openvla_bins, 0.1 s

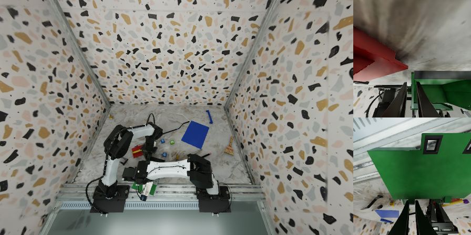R -137 348 730, 3 44 90, -97 -22 14, 12. L -199 286 859, -17 93 34, 97 22 -13, 20. Camera 872, 4 -64 -76

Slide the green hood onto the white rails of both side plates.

128 128 128 128 128 128 0 128 128 128 128 128 128 54
